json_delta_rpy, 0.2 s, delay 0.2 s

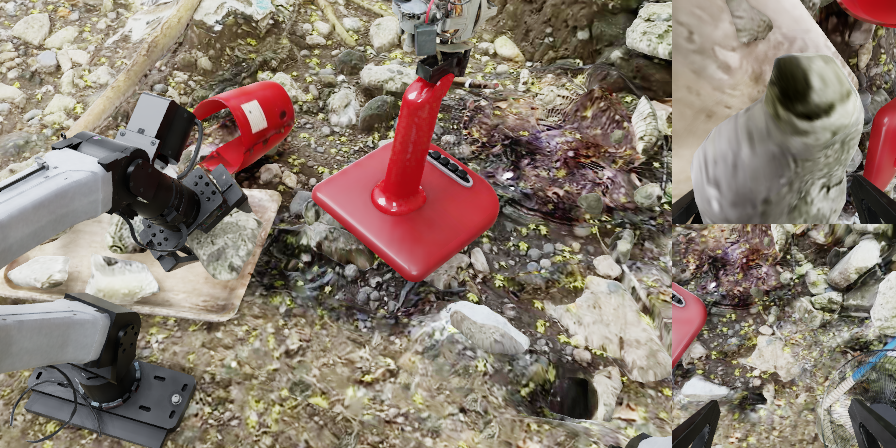R 278 -343 293, 48 2 -88, 1 -100 -1, 95. L 217 240 67, 40 -26 -88, 67 -57 48, 95. Camera -262 -64 779, 59 17 -79, 28 -96 0

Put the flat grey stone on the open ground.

{"left": {"rotation": {"roll": -0.1, "pitch": -0.5, "yaw": 0.0}, "grip": 0.57}}
